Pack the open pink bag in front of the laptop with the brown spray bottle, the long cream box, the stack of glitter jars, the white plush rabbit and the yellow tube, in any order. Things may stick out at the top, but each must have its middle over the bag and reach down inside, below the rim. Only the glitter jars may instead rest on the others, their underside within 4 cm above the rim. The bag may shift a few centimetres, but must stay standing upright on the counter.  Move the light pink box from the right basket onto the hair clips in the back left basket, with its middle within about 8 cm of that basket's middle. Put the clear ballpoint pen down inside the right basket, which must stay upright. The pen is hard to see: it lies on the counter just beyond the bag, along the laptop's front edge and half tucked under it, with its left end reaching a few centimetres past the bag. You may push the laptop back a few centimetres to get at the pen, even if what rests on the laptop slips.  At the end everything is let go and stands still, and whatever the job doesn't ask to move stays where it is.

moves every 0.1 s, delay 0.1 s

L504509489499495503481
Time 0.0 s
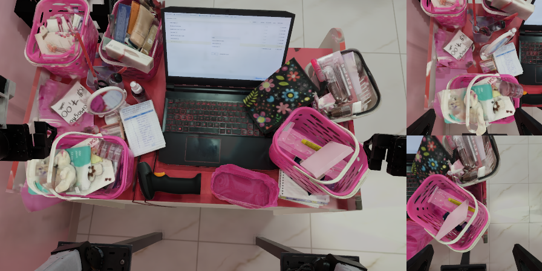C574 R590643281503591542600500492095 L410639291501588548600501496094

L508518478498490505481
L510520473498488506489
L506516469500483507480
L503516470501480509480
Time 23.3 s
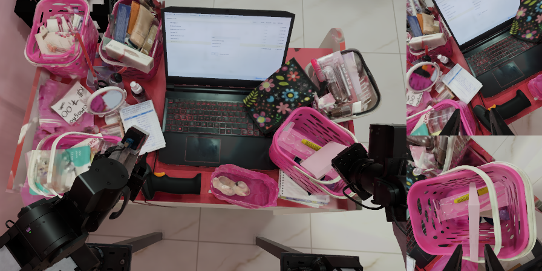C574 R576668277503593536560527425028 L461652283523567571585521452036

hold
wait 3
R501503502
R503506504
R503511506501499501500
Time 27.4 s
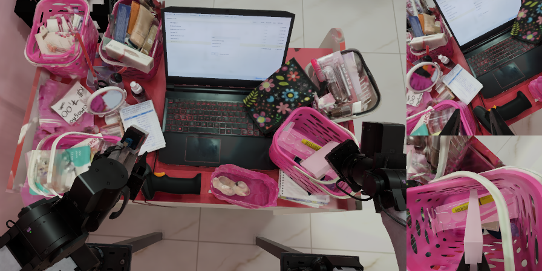C574 R577678282502593537561529426007 L461652283523567571586521453037

hold
hold
L502500501496498493500
L504499503493495486500
L506497504491493480500
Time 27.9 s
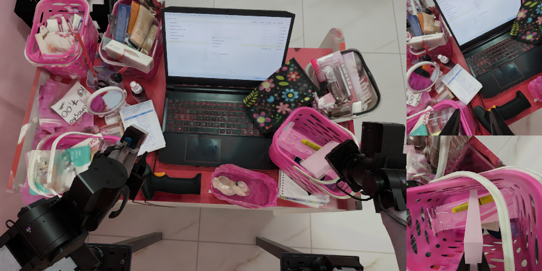C574 R577678282502593537561529426008 L461652284524567570586518453037

L509495504490492476500
L512493505489492474500
L514491506490492473500
L516489507490492472500
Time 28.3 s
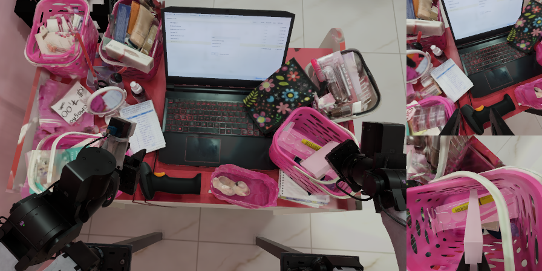C574 R577678282502593537561529426008 L461653284530570565592496461037

L517488507490492472500
L517488508490492472500
L516488508491492472500
L516487508491492471500
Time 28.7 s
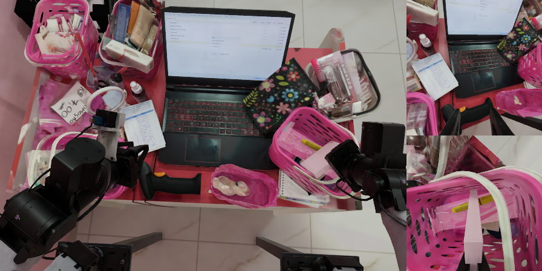C574 R577678282502593537561529426008 L463652286540569561592471473037

L515489508490492471500
R499485500 L515491507490493472500
R499470500 L515492506490493473500
R499469500 L513492505493495479500
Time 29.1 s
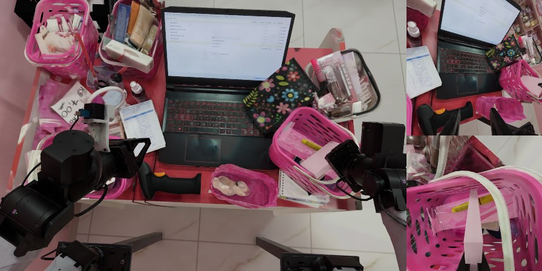C574 R577677282502593537561528426008 L465651288550564559583446487037

R497460500503499501500 L512491505494495480500
R495460496504499503500 L511489506494495480500
R495461496504498504500 L509490506495495482500
R491456497508497507500 L509489506495495481500
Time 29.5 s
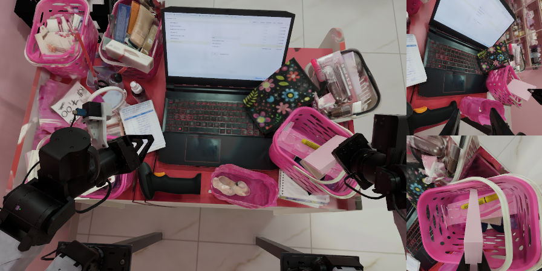C574 R577666283500592540561531427008 L467651289557559557573432498037

R488455495510496509500 L509489505495495480500
R487456495511495510500 L509489505495495481500
R476459499512495512500 L509488505495495481500
R466466504511495514500 L509486506495495480500
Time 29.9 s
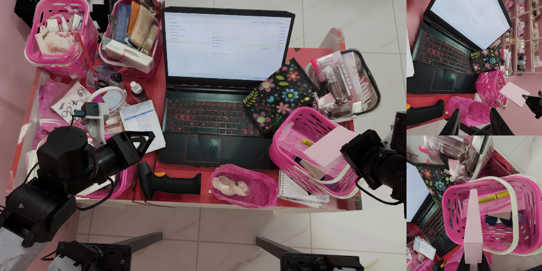C574 R575655283492588547560542432008 L468651290562554557562422508037

R462472507510496514500 L508487506496495481500
R457477512509497515500 L508487505496495481500
R456478517510499515500 L508486505496495481500
R454479520510500516500 L508486506496495480500
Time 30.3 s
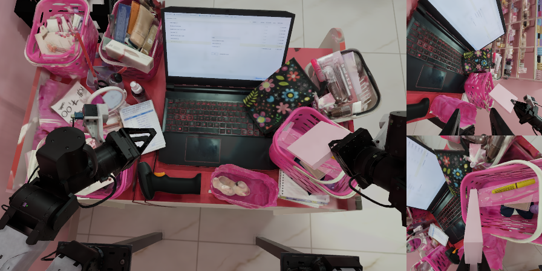C574 R564651284480584551559552438008 L469650291566548557548414517037

R454482522509501517500 L507486506495494480500
R454485523507501517500 L507486506495494480500
R454488523506501517500 L507485506496495480500
R453489523506501517500 L507484506496495480500
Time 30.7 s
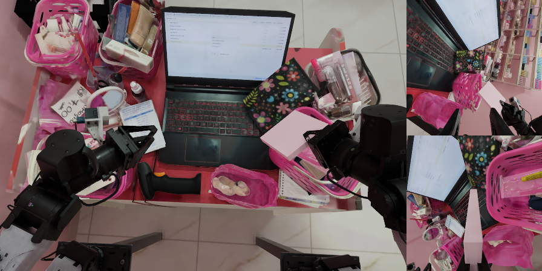C574 R550648289468577555553562443008 L470650292569542558532409527037

R453489522507501517500 L507484506496494480500
R453487523507501517500 L507484506496494480500
R453486523507501517500 L507484506496494480500
R452484524507501518500 L507484505496495480500
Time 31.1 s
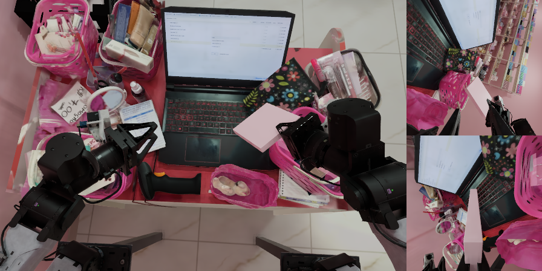C574 R536649294458572556546570445008 L471649294571535561515408536037

R452485523507501518500 L508483505496495481500
R451484523508500518500 L510484507497495481500
R451483523508500518500 L513485510497495482500
R454482522508500518500 L514487511497495483500
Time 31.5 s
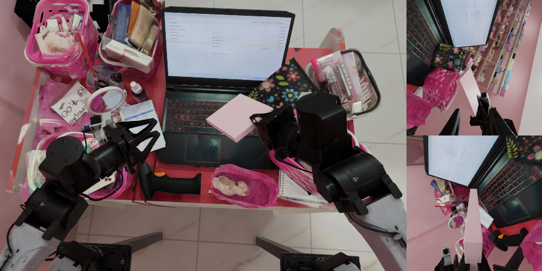C574 R522649299449564557537577448008 L472648295573527563497409542037

R466482518507501515500 L512490510498496487500
R471482515506501514500 L511492510499497491500
R474482513506500512500 L511493510501499495500
R473484512506500511500 L512494510502499497500
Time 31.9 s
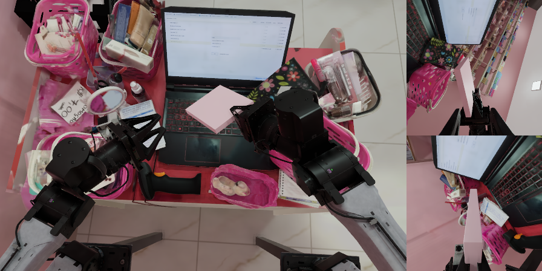C574 R513648304442556559529582450008 L475647297573523565486412546037

R475485510505499510500 L511493509502500497500
R479485509505499510500 L510490507503500497500
R483484508505500509500 L509487507504500497500
R484484508505500508500 L509487506504500497500
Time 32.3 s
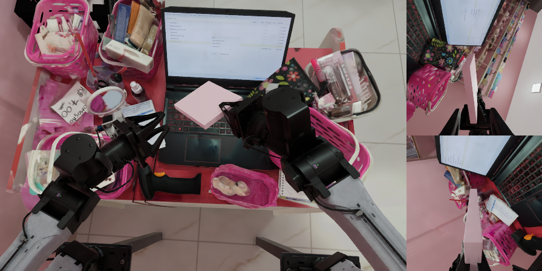C574 R507648306439552559524584451008 L477649299572523565486413547037

R483486506504499508500 L510487506504500497500
R484487506504499507500 L509486506504500497500
R485486506504499507500 L509486506504500498500
R487485505504500506500 L508486505504500498500
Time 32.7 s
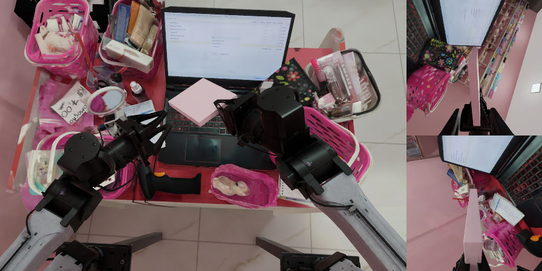C574 R504648307437550560522585452008 L478650300572523565486413547037

R490484504504500506500 L508485504504501498500
R491484503504500506500 L507484504504501497500
R493483503505500505500 L507484504504501497500
R493484503504499505500 L507484504504501497500
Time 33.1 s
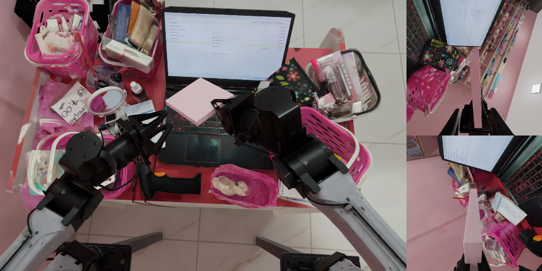C574 R503648308436549560521585452008 L478650300572523565486413547037

R493485502504499505500 L507485504504501498500
R494487502504499504500 L506487502503501498500
R495489502503500503500 L504491501
R497492501 L501497500
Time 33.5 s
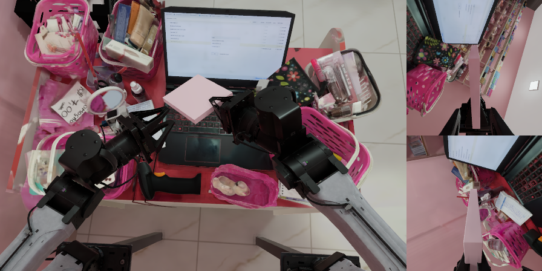C574 R502646308435546561518587454008 L479646301573520565484412545037

R499495501
R500496501
R500496501
R501497501
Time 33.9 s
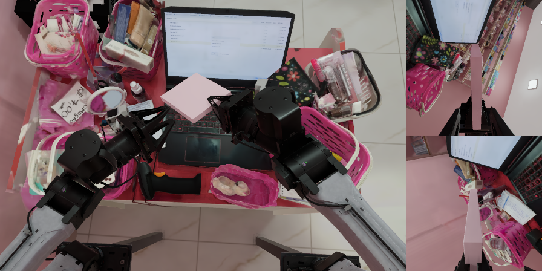C574 R501645308434544561517588455008 L480646301573519565484412544037

hold
hold
R501502500
R501502500
hold
R501502500
R501502500
hold
R500502499
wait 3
L500501504
L501501508
L502500511500501499500
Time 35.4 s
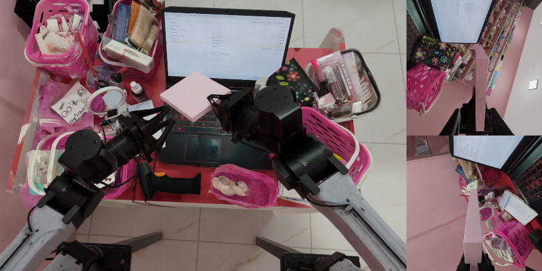C574 R501644309434544561517588456008 L480646302573520565484412545037

L503496512
L504492512502502498500
L505489512503501498500
L505488511503501498500
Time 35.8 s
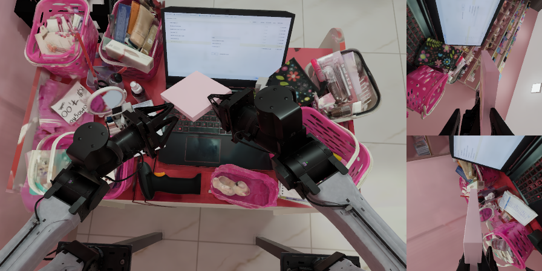C574 R501644309435544562517588456008 L482649304573523564486413548037

R498501498 L505488511504500497500
R497501496 L506488510504500497500
R496501495499497500500 L507488510504500497500
R495501495499496501500 L507489510504500498500
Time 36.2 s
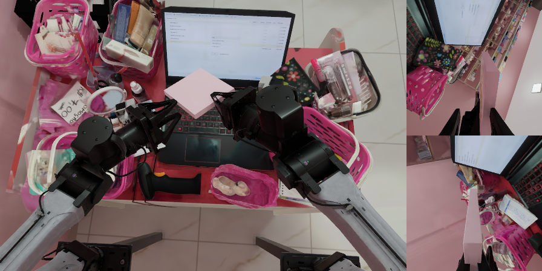C574 R503644310437544564516588456008 L483650306574523563486414548037

R494501494499496501500 L505489509504499498500
R492501493499495501500 L503488508504499498500
R492501492499495501500 L502488506504499498500
R492501492499495501500 L502488506504499498500
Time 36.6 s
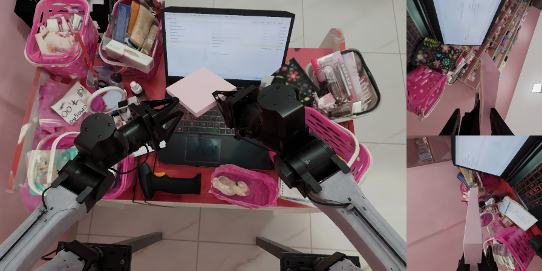C574 R504644311438544565516588456008 L484650308574523563486414549037

R492501492499495501500 L502488506504499498500
R492501492499495501500 L502488506504499498500
R492501492499495501500 L502488506504499498500
R492501492499495501500 L502488505504499498500
R492501492499495501500 L502488505504499498500
R492501492499495501500 L498488503504499498510
R492501492499495501500 L496487500504499498510
R492502492498495500500 L494487498504499498506
R493504492498495500500 L494486498504499498500
R493504491498495500500 L493486496504500498510
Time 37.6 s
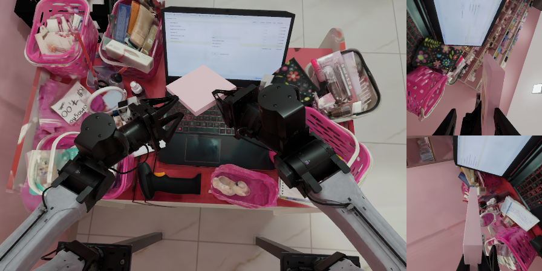C574 R504644311438543566515589457008 L484650308574524563486414549046

R493504492498496500500 L492486494504500497510
R494504492498496500500 L490485493505500497506
R498504497 L489486493505500497500
R515500514502508498500 L490493494503500499500
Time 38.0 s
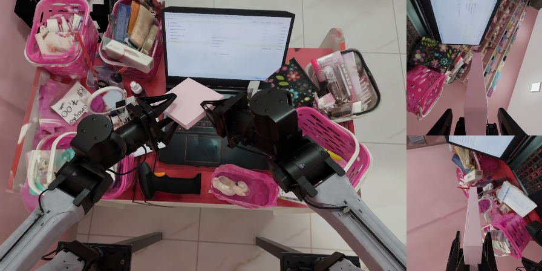C574 R496645304428544554519587455008 L483647307574521564485413547055

R520499521503511497500 L493500495
R518499519504511498500 L495503495
R512499514503509498500 L495504495
R507498510503506498500 L495504495
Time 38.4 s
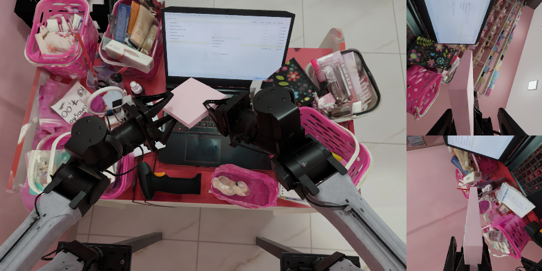C574 R499645306431545556519587454008 L482645307574520565484412545055

R505496507503504499500 L496502496
R502496505502503500500 L498500497
R501496503 L499499498
R500496502
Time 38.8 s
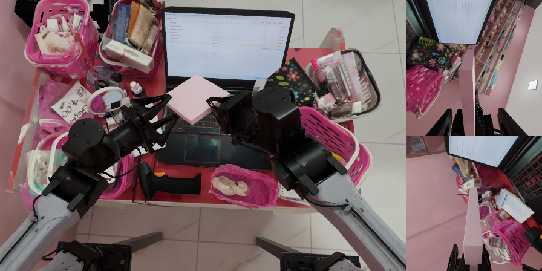C574 R501646307434545560519587454008 L481646306574520564484412546055

R499496501
R498497500
R498497500
R499498500
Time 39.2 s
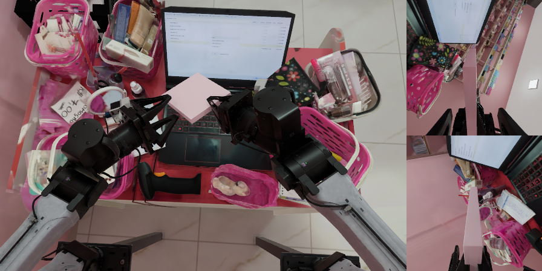C574 R501645308434545561518588455008 L481646305574519564484412545055

R499498500
R499498500
R499498499
R499498500
R499498500
R499498500
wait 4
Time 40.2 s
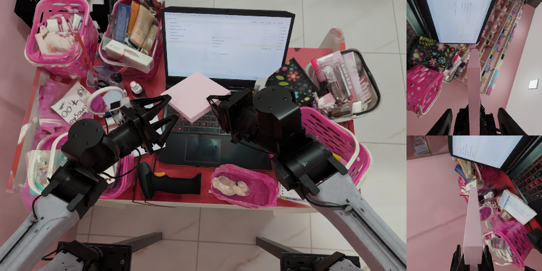C574 R501644308434544561518588455008 L481646305574519564484412545055

hold
L502502503
L504502505
L506503507
L507504509499500500495
L509503511500500499495
L510499511
L510494510
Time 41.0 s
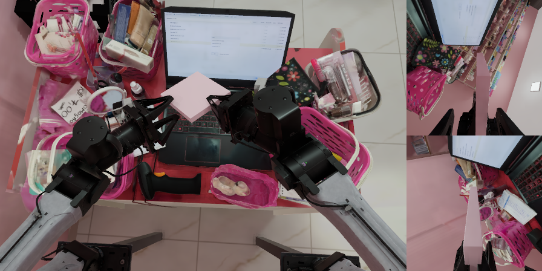C574 R501645308434544561517588455008 L482649307574522563485413547051

L508491507502500498500
L507489506503500498500
L506488506503500498500
L506489506503500498500
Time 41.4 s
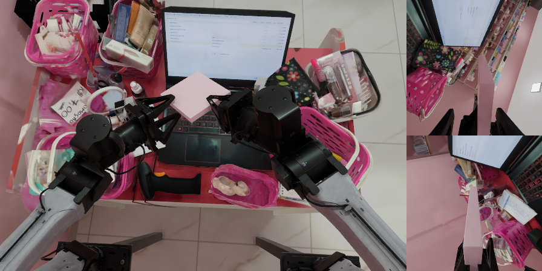C574 R501645308434544561517588455008 L482650308574522563485413547051

L506490505502500498500
L505491504
L504495502
L503498501
